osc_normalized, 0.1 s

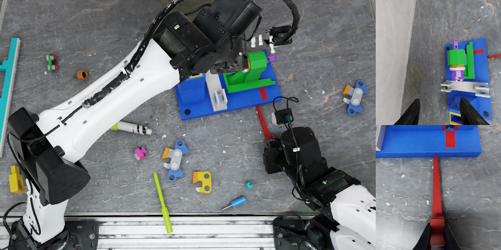R 223 -219 19, 62 16 -77, 21 -98 -3, 16. L 372 -101 244, 52 -40 -75, -85 -14 -51, 52. Camera 3 6 815, 32 -1 -95, -1 -100 1

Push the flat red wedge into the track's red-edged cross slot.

[0.000, 0.000, 0.000, 0.000, 0.000, 0.000, 1.00, 0.000, 0.000, 0.000, 0.000, 0.000, 0.000, -0.10]
